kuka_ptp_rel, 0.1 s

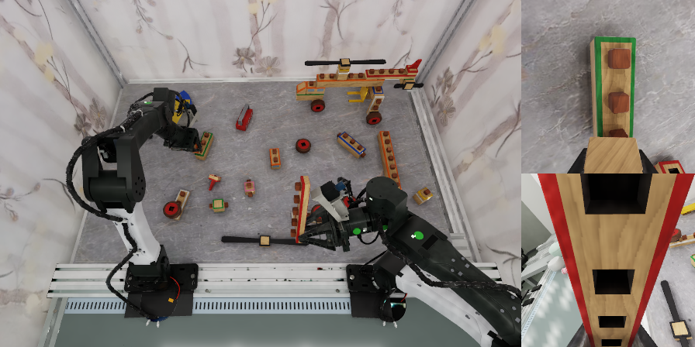R joints 42 32 25 -13 -57 11, 65 -67 232, -15 97 -19, 88 4 -47, 31. L joints -2 113 80 -48 19 12, 402 249 59, 18 -32 -93, -27 -93 26, 31. Camera -127 9 879, 47 2 -88, 1 -100 -2

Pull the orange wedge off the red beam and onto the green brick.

R: GRIP(0.0)
L: GRIP(0.0)
